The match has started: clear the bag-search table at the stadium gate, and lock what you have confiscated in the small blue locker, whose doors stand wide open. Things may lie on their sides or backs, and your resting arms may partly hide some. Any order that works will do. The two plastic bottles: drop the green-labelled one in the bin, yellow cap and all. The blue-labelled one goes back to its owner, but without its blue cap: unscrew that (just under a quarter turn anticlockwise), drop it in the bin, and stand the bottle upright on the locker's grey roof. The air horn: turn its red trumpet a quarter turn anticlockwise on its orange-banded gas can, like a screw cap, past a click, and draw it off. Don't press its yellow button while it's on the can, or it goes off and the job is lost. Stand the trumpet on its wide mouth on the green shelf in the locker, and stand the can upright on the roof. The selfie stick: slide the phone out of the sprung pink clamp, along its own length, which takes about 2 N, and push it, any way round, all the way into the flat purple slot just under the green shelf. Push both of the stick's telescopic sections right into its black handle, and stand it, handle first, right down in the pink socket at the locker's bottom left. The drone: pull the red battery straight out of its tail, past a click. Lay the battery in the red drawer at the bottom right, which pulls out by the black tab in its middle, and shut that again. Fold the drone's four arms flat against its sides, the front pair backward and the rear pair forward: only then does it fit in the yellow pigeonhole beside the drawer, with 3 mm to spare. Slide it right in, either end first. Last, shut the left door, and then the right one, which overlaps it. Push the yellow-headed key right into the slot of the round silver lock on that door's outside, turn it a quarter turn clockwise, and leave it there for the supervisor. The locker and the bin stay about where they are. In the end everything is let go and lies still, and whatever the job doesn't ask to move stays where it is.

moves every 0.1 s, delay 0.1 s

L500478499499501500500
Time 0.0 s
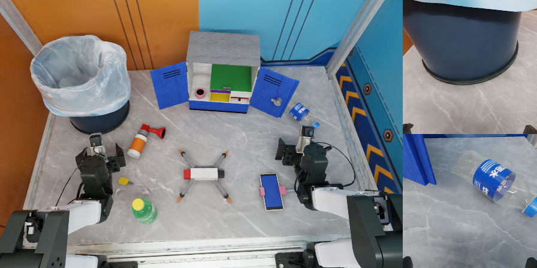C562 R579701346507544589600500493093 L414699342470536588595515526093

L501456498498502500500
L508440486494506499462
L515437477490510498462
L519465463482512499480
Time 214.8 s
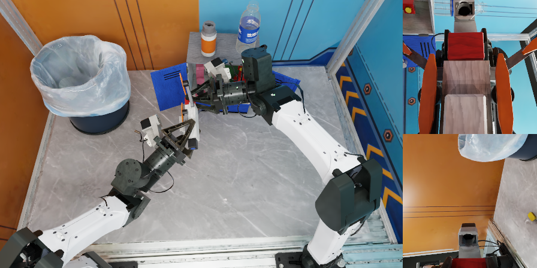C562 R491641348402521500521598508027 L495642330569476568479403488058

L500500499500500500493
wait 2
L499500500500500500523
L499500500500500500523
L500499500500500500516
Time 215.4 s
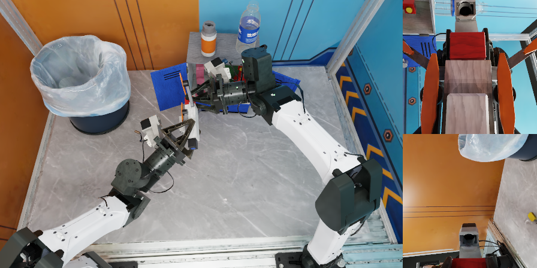C562 R491641348402521500520598508027 L495642330570477568480403488072

L501497500
L500497500
L500497500
L498499491
L497500483500500499500
L495501480
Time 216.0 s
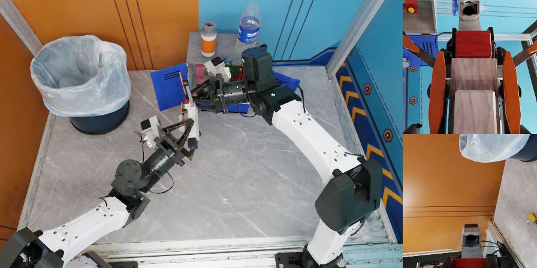C562 R491640348402520500520598508027 L495643329570478568480403489080

L495499480499497498500
L494499486498494498500
L493501489497493498500
L493503496497493499500
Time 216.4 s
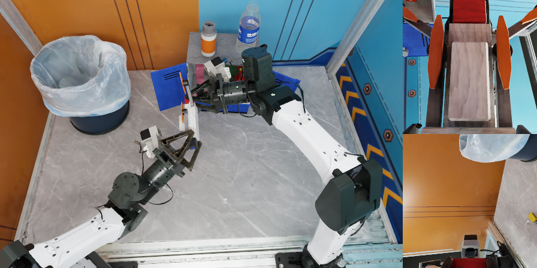C562 R491640348402520500520598508027 L495643322570476567478403489080

L493504499496487499500
L494505499495482498500
L494505498494477497500
L490504501493473497500
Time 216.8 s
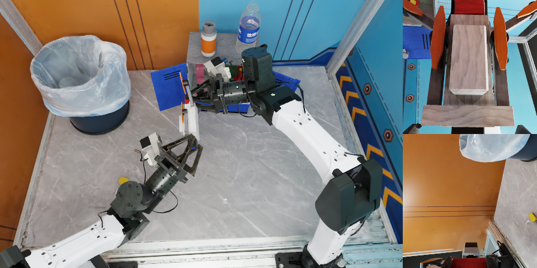C562 R491640348402520500520598508027 L496643319564477573477403489080

L487504505492470497500
L486504507492469497500
L487502509493469497500
L488500508493469497500
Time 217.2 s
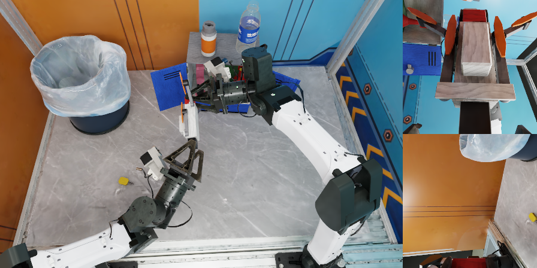C562 R491640348402520500520598508027 L496645317545481587478403490080

L488496507496476497500
L487494506498484496500
L488495506499490497500
L493495504499494498500
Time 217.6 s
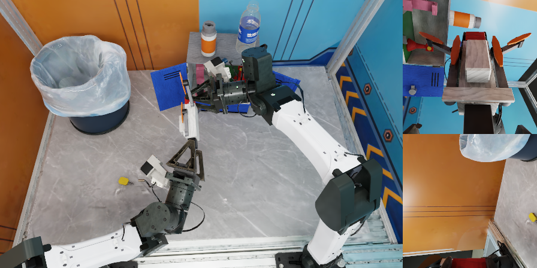C562 R491640348402520500520598508027 L494645317528484595478403489080

L497496503499496498500
L499496503500497499500
L500496502
L501499502
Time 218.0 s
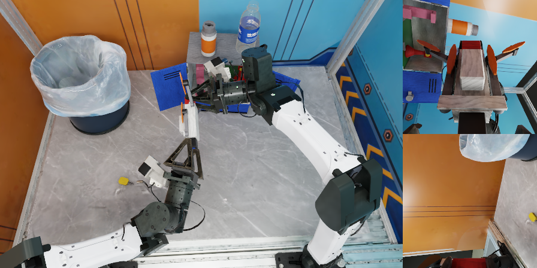C562 R491640348402520500520598508027 L492644318524483596477403489080

hold
hold
hold
hold
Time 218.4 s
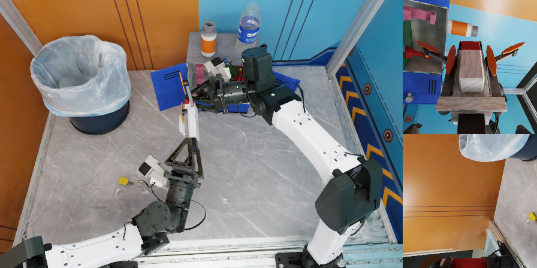C562 R491641348402520500520598508027 L493644318523483596477403489080

hold
L502498502
L503496505
L503497504499500500460
L502499503499501501460
L501504501499501502460
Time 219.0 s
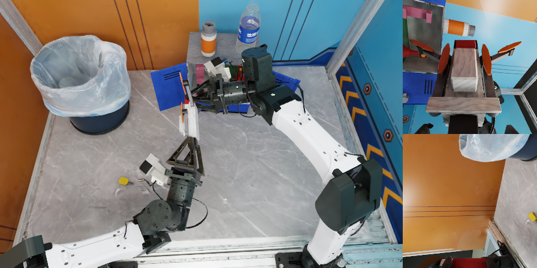C562 R491641348402520500520598508027 L493642319522482596476404488052

L501505501499501502460
L501504501499501502469
L501503500499501501479
L501503500499501501479
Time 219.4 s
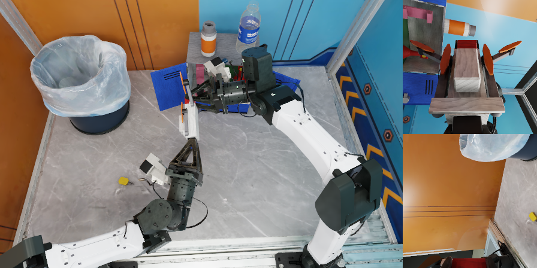C562 R491640348402520500520598508027 L493643319523483596477403488022

L501503500499501501479
L501503500
L500502500
L500502500
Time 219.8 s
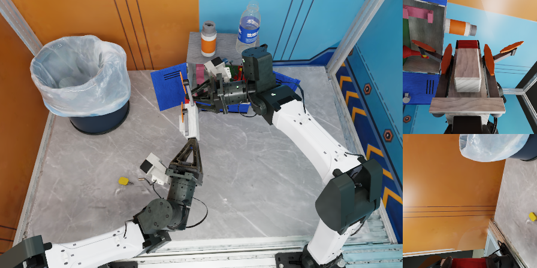C562 R491640348402520500520598508027 L494643319523483596477403489022

hold
hold
hold
hold
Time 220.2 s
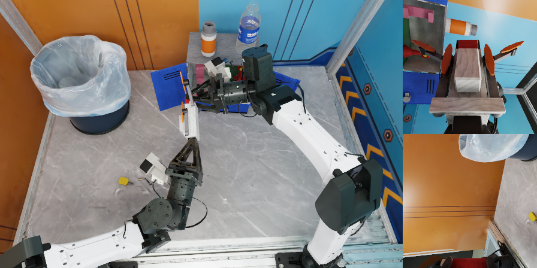C562 R491640348402520500520598508027 L494643319523484596477403489022

hold
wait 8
R500500500500500500514
R500500500500500500510
R500500500500500500509
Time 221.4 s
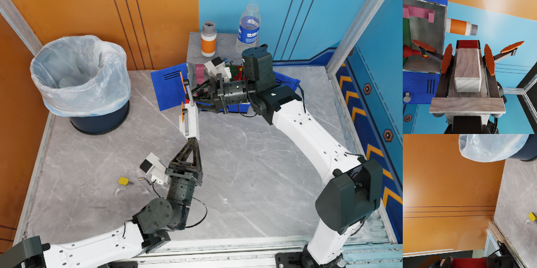C562 R491640348402520500520598508032 L494643319524484596478403490022

L499498499
L499497499
L499498499
R512498500 L499498500
R524495499 L499498500
R535493498 L499498500
R542490497 L499497499
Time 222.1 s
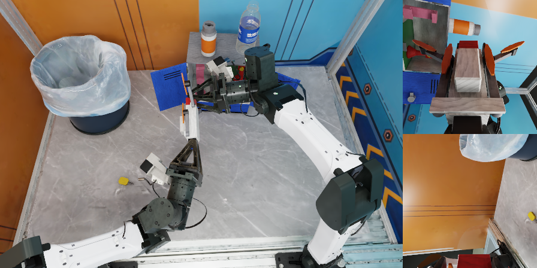C562 R494640349402520500520598508037 L494644319524485596479403490022

R538490494506499498500 L490494499500507500490
R531492493511498498500 L480492498500514503490
R520495494518497496500 L472490496499520505490
R512499495522497496500 L474488493499524506490
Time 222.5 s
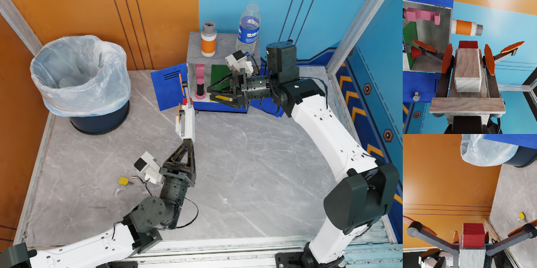C562 R506638350402520502520597515037 L488644320529486595481402492022

R507500498525498495500 L483496491497528509490
R505501500527499495500 L489506491495531513490
R506503502528501494540 L492511495493533514490
R506506505528502494540 L493510496493534514490
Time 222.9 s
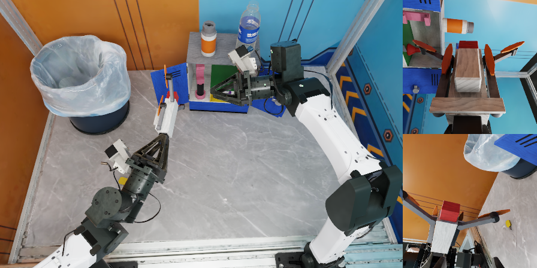C562 R507637350402521503521590538046 L475639320546489588486401495022

R505508507529502494538 L497504501494535512490
R504508509529502494517 L501490502497536509490
R503508509529503494509 L506479506500537507490
R503506508530503494500 L508477508502537507490
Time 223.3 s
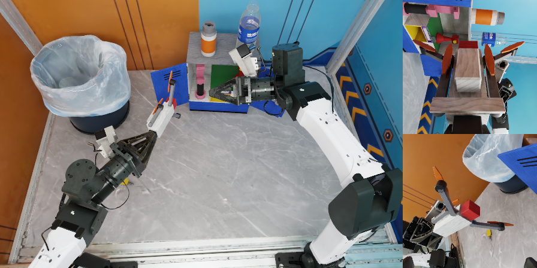C562 R508638351403522508522576561091 L468646326566506575498401510022

R502505508530503494500 L509477510503536508490
R502503509531502494500 L507479511504534508490
R502503509531502495500 L505481512504533508490
R501504508530502495500 L502485513503532508490
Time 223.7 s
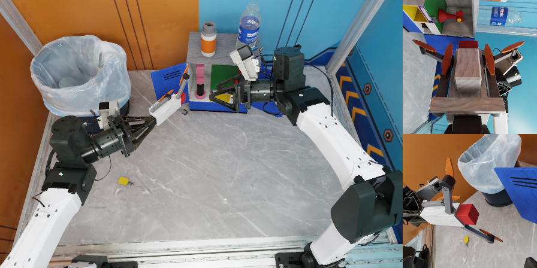C562 R508640353403521515524555580091 L468643335584514553509401513022

R501505508530502495500 L502490504502524505490
R500503508531502495500 L503494494501516503490
R500502508531503495500 L503498484500510500490
R500502507531503495500 L503493488501507499490
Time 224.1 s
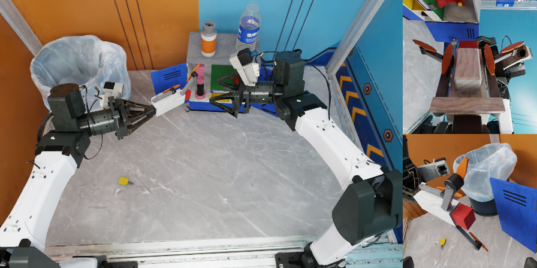C562 R508641355404518519524530592091 L467642340591520536517402511022

R500501507530503495500 L502489493503505499490
R500501508530503495500 L501488494503504499490
R500501508530503495500 L501489496503503499490
R500501508530503495500 L501492498
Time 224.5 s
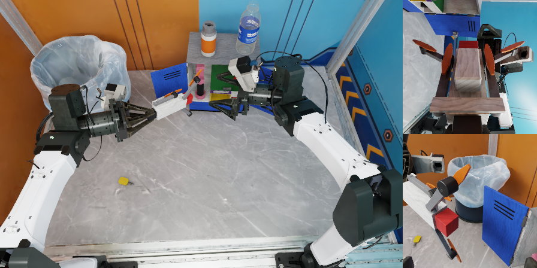C562 R508642357404515524524502597091 L468641338593519532517402510022

R500502508530503495500 L500496499
R500503508530503496500 L499498500
R499505509529503496500
R499506509529503496500
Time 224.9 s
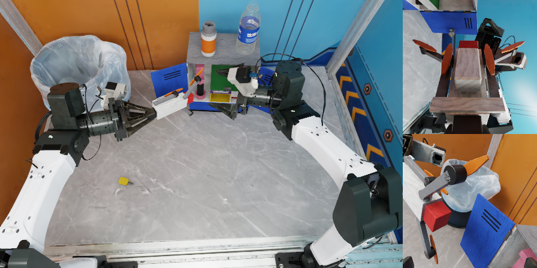C562 R508642358404509527523472593091 L468640337593518531517402508022

R499508511528503496500
R499512512527503495500
R499517514526504495500
R499520514525504495500
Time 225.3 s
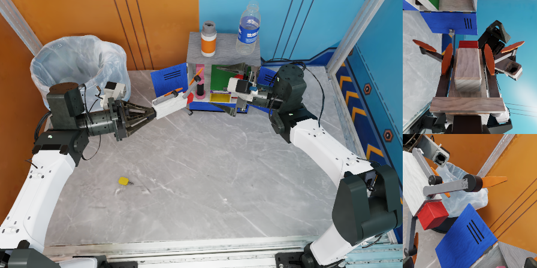C562 R508640358404502527522444580091 L468640337593518531517402508022

R500520514524504495500
R500519514524504496500
R501518514525503496500
R501519513525503496500
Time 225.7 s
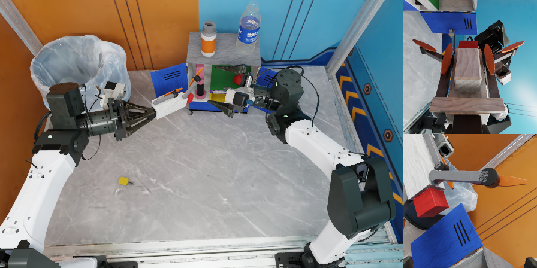C562 R507641360404496527520423560091 L468640337593518531517402508022

R500519512524503496500
R500518512524503496500
R500517511524503496500
R499517512525503496500
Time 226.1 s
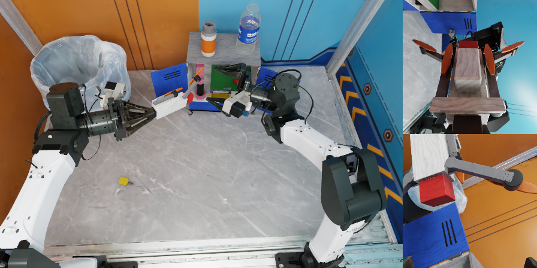C562 R506643362404491525518409537091 L468640337593518531517402508022

R497515510519503497500
R496511507514503498500
R494507505510503498500
R493506505508503499500
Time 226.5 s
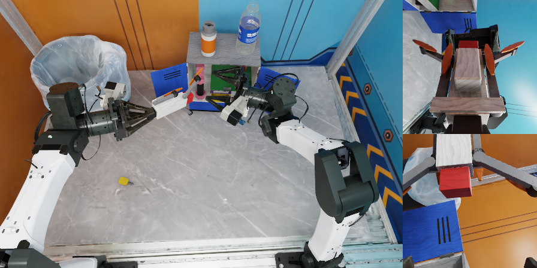C562 R506645362403488522516403516091 L468640337593518531517402508022

R491508505505503499500
R491509505503503499500
R494511508500503500500
R497511510498504500500
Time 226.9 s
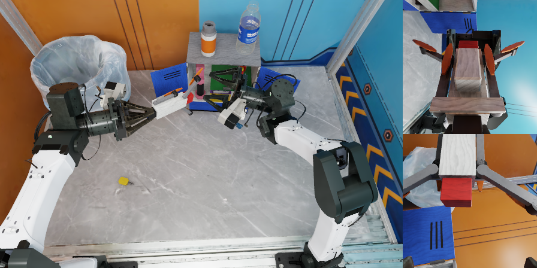C562 R504644360403486520515401506091 L468640337593518531517402508022

R498512511496504500500
R498512511495504500500
R498512511495504500500
R499511510495504500500
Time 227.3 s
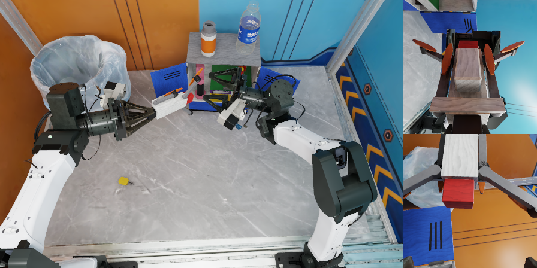C562 R503645361403486520515401505091 L468640337593518531517402508022

R499507508496503500500
R500504505497502500500
R500501503
hold
